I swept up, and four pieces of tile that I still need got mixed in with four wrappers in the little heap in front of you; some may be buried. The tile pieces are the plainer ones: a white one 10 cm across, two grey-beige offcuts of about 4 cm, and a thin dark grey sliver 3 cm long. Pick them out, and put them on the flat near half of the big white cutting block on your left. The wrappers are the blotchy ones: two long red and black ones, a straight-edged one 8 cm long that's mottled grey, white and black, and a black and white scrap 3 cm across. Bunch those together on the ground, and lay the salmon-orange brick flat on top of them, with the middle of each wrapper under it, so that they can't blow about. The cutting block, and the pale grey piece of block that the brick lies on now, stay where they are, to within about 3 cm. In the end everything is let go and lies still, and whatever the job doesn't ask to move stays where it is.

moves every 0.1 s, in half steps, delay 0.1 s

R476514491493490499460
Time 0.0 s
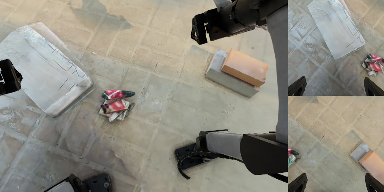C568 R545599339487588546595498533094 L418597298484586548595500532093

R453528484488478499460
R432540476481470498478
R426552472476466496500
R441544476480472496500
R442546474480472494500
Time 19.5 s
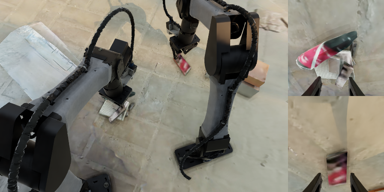C568 R541667367499600493588504547047 L478658311501600499585499448044

R508466518514500498500
R508466518514500498500
R508466518514500498500
R506470517512500497500
R505482515508500498500
R503494512
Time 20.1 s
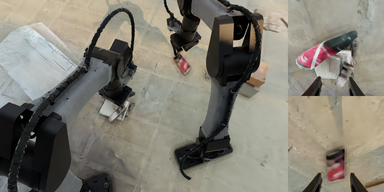C568 R541663368499600498588502547047 L478659311501600499585499448044

R502502505
R502502504
R502502504
R502502504
R502502504
R502502504
R502502504 L500498500500486500506
R502502504 L500498500500470500506
R502502504 L500498500500438500500
R501504502 L500498500500414500500
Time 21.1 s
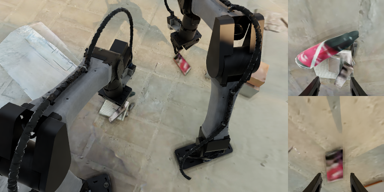C568 R541663369499600499588501547047 L478659311501600499589499454050

R501504502 L501498502500390500500
R500506500 L501498502500374500500
R500506500 L501498502500368500500
R500506500 L501498502500366500500
R500506500 L501498502500378500500
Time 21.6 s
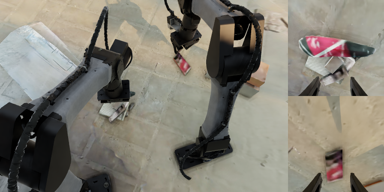C568 R541662369499600499588501547047 L478659310501600499599499515050

R500506500 L501498502500390500500
R500506500 L501498502500414500500
R500506500 L501498502500432500500
R500506500 L501498502502456499500
R502506499 L501498502500472500500
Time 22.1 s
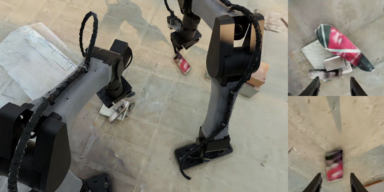C568 R541662369499600499588501547047 L478659310501600499576500564050

R500504500 L501498502500484500500
R500504500 L501498502502490499500
R502504499 L501498502502494499500
R500504500
R500504500
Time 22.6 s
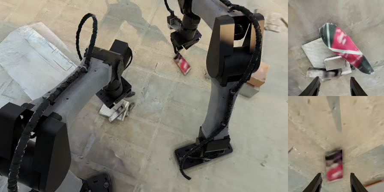C568 R541662369499600499588501547047 L478659310501600499571500570050

R500506500 L502498504
R500504500 L502498504
R500504500 L502498504
R500504500 L502498504
R500504500
R500504500
R502504499
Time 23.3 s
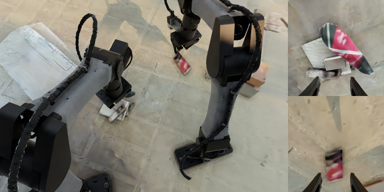C568 R541662369499600499588501547047 L478659310501600499571500571050

R502504499
R500504500
R500504500
R500504500
R502504499
R500504500
R500504500
R502504499
R500504500
R500504500
R500504500
R502504499 L496502500
R500504500 L493508499502502499500
R500504500 L491508500
R500504500 L491508500503502497500
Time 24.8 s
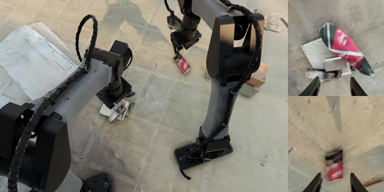C568 R541662369499600499588501547047 L478660310501600499570500571050

R502504499 L492506506506504495500
R502504499 L492506506506504495500
R500504500 L491506509505502498500
R500504500 L493508510505502498500
R500504500 L495506509
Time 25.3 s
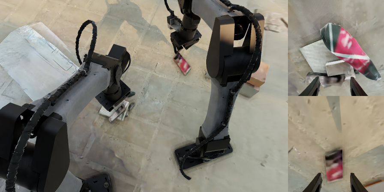C568 R541662369499600499588501547047 L477662309502600500571499570050

R502504499 L494510507
R500504500 L494512507
R500504500 L494512507
R500504500 L494514507
R502504499 L494516507
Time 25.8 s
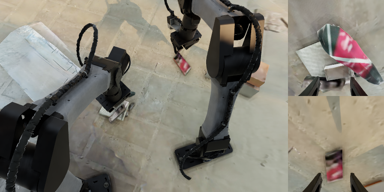C568 R541662369499600499588501547047 L477664310503600501572497570050

R502504499 L495516504
R500504500 L499518503
R500504500 L502518504
R502504499 L503516503
R502504499 L503516501
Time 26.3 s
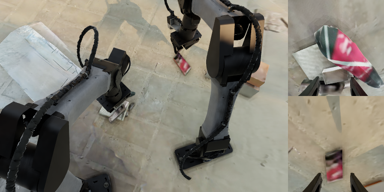C568 R541662369499600499588501547047 L478666310503600503572496570050

R500504500 L500514500
R500504500 L500514500
R502504499 L499514498
R502504499 L499514498
R502504499 L499514498
R500504500 L499514498
R500504500 L499514498
R500504500 L499512498
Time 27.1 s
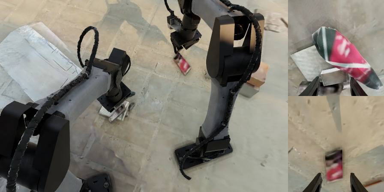C568 R541662369499600499588501547047 L478667311503600503572496570050

R502504499 L499506498
R502504499
R500504500
R500504500
R502504499
R502504499
R502504499
R502504499
R500504500
R500504500
R502504499
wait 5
L500500500500500500460
L500500500500500500460
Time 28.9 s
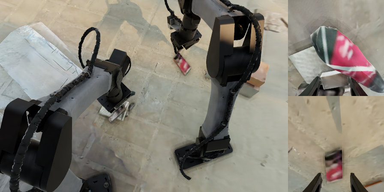C568 R542663369499600499588501547047 L478668310503600502572497570045

L500500500500500500460
L500500500500500500460
L500500500500500500460
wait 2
L500474500
L500448500500502500490
L489422505500514500490
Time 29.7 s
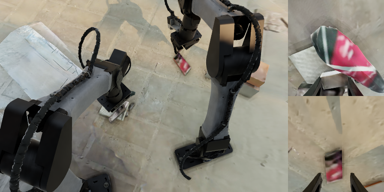C568 R542663369499600499588501547047 L478667310503600501572497570041

L481400511502526499490
L480410509504528498490
L458420508502528499490
L442430507500528500490
L427430514501530502490
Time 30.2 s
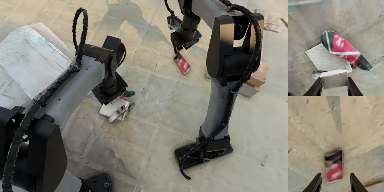C568 R542663369499600499588501547047 L475656312503600501578497563041

L448442511503526501490
L446448511503530501490
L438452513503534501490
L421448520503536501490
L439458517503528501490
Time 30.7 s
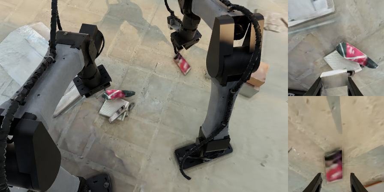C568 R542663369499600499588501547047 L462648315503600499586498551041

R497486497500492500500 L441472516501532502490
R497472497500486500500 L434486515499534503490
R496458495500480500500 L419486524499538503490
R495460498502484499500 L433488522501528502490
R476462482502478499500 L436488523501530502490
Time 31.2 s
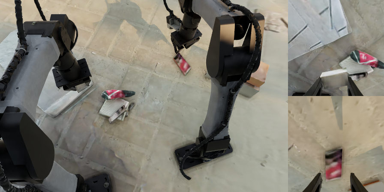C568 R542661369499600499585501552047 L448644318503600499592498539041

R457464464500472500500 L433490522501532502490
R443458453500466500500 L418490528502536504490
R453458460503474501500 L433492522502526504490
R450456457505474502500 L438494517502528504490
R444462451505474502500 L440498518501530502490
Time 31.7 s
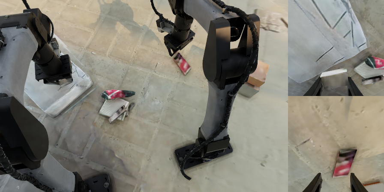C568 R534659365501600497576501565047 L434644322502600499597498526041

R434466442503470501500 L429500523503532501490
R422466441505466502500 L439512521503530503490
R421466443506464504500 L462522513502530504490
R430466444506466504500 L482526513503528503490
R430466448508466503500 L490532511503522503490
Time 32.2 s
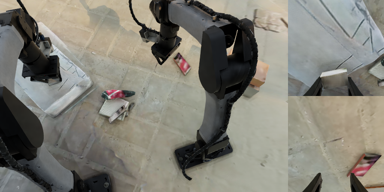C568 R521658354502600496561502579047 L424646324502600498599498512041

R428468447506466504500 L493538510503514501490
R429470446506466504500 L494538511503510501490
R429470445506466504500 L495526513503506503490
R430470444506466504500 L493516514503506503490
R431468446507466506500 L494506511
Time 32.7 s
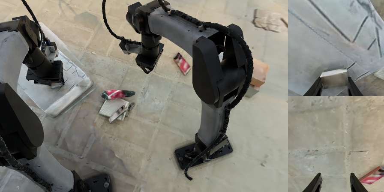C568 R506656344502600497541502591047 L424652324502600498600498506041

R432468443504466505500 L493504510503504501515
R432468443504466505500 L495504509503504501515
R433468445504466505500 L497504508501504502514
R430466444504468505500 L496490506
R432466447504472505500 L496476506
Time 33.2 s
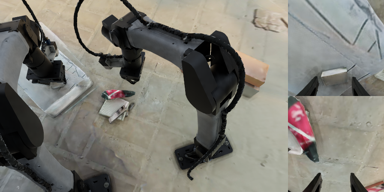C568 R493656334502600498521502598047 L424652324502600499600499505055

R439470453502476504500 L496466506
R453478460501482502500 L495464509
R464490468500480500500 L496462506
R471498471499478498500 L496462502
R475498474499476498500 L496460502
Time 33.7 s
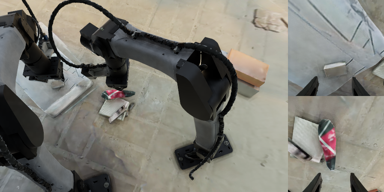C568 R481652325500600500503500600047 L424647325501600499600499505055

R481494482499480498500 L496470502
R489498490500488500500 L498482501
R495502494500494500500 L498492501
R498508495 L497496503
R498514495 L496496506
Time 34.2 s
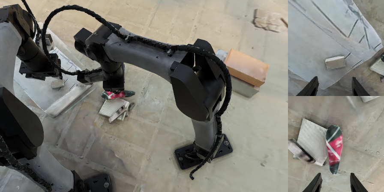C568 R478653323500600500494500600047 L424643325502600499600499505055

R499518494 L496496506
R498518495 L494494507
R498512495 L494494507
R496506495 L494494507
R498502495 L497494508
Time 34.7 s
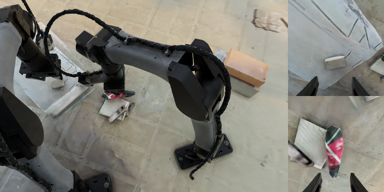C568 R478656323501600500494500600047 L424644324502600498600498505055

R498502495 L497494508
R499502494 L495494509
R499502494 L494494507
R499502494 L494494507
R499500494 L495494509
R499500494 L497494508
R499500494 L495494509
R499502494 L495494509
R499502494 L494494507
R499500494 L495494509
R499500494 L495494509
R499500494 L495494509
R499500494 L495494509
R499500494 L495494509
R499502494 L495494509
R502502495 L495494509
L496496506
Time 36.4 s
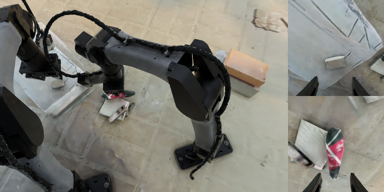C568 R477656322500600500493500600047 L424643325501600498600499505055

L499498503
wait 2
R496502500500498500500
R491506500
R487506501
R483508501501496502500
R480508505
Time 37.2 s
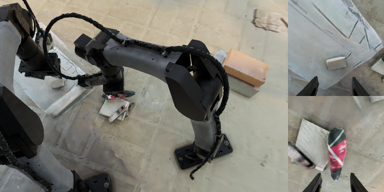C568 R478657321501600499493501600047 L424643325501600499600499504055

R478504505
R477504506
R477506506502496504500
R477504508
R480506509
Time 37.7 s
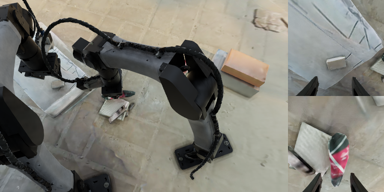C568 R476661321503600498491502600047 L424643325501600499600499504055

R482506508502500505500
R482504508502500505500
R485508507
R489514505
R491514504
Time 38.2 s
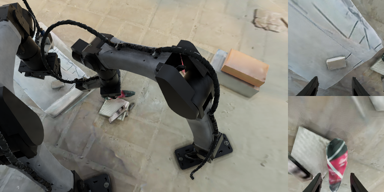C568 R474662322501600499490501600047 L424643325501600499600499504055

R494518501
R494520501
R496520500
R495520502
R495520502
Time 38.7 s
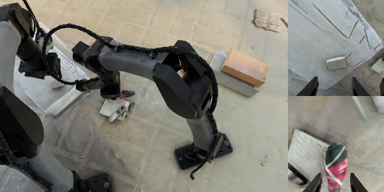C568 R474665322501600499490501599047 L424643325501600499600499504055

R495518502
R495520502
R495520502
R495518502
R496514502
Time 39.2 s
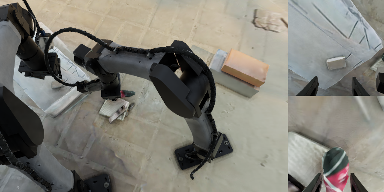C568 R473668322501600499490501599047 L424643325501600499600499504055

R496508502
R496504502
R496504502
R496504502
R498504501
R498504501
R498504501
R498504501
R498504501
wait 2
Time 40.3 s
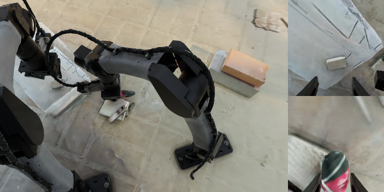C568 R473670322501600500490500599047 L424643325501600499600499504055

hold
hold
R497500499500500500460 L498474501502498499500
R498500501500500500460 L500448500
R498498501500500500473 L493428499511490491500
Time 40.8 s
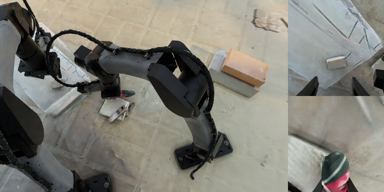C568 R473670322501600500490500599028 L423643325501600499600499504055

R498498501501500502476 L488422488516484482500
R497480499501502502476 L463442473516480477500
R497464499500504500476 L443450467518480476500
R498448501500506500490 L437452467521484479500
R501436502501520502490 L441452472525488482500
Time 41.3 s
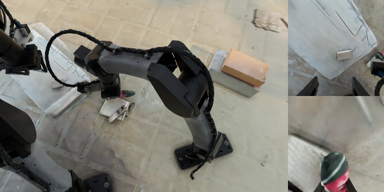C568 R473669322501600499490501600025 L414632324508599507598491515055

R505434502501534502490 L448456478526492484500
R522442510500548500490 L474462487521496488500
R532442523501554502490 L496466495517502494500
R548446542502558504490 L510472502514504496500
R561448558504558505490 L514474502512504497500
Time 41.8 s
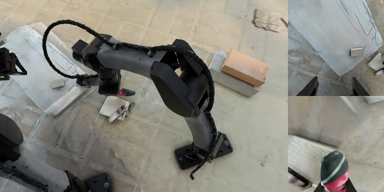C568 R475665324503600498509502600025 L404629320515598515596482521055

R547450545505544506490 L512476501511502499500
R546458538504542505490 L512476501511502499500
R550466537503544503490 L512476501509502500500
R558470541502550504490 L512476501509502500500
R566470549503556503490 L509476500509502500500
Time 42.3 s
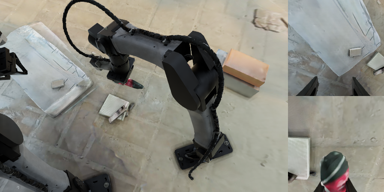C568 R484662334502600498537501593025 L404629320516598516596481520055

R565468552504558505490 L509476500509502500500
R560466550504558505490 L509476500509502500500
R557468549504556505490 L509476500509502500500
R558468550504558505490 L510476502509500500500
R556468551506558504490 L509478500509500500500
